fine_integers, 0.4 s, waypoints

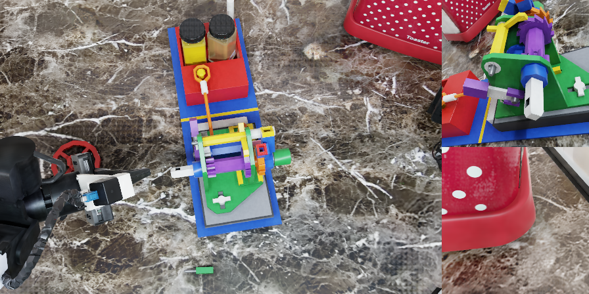R 425 -451 16, 76 -37 -53, -41 -91 5, 69. L 236 124 126, 36 -88 -30, -88 -21 -43, 0. Camera 1 -2 853, 36 1 -93, 0 -100 -1
42459,-45053,1644,25026,-5085,13677,6943,23639,12359,12647,15241,-16514,15450,0

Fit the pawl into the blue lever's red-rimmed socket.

42350,-45259,1545,24984,-5058,13612,7024,23620,12348,12659,15211,-16513,15451,0
